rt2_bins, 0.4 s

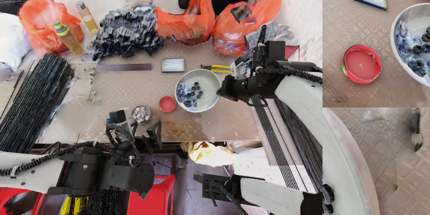R 333 -236 130, 32 38 -87, -3 -91 -41, 7. L 161 19 173, 88 -22 -43, -1 -89 45, 94. Camera 42 -73 593, 40 11 -91, 13 -99 -6

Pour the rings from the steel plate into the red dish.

0 136 156 136 106 105 132 255 128 128 128 128 128 128 1
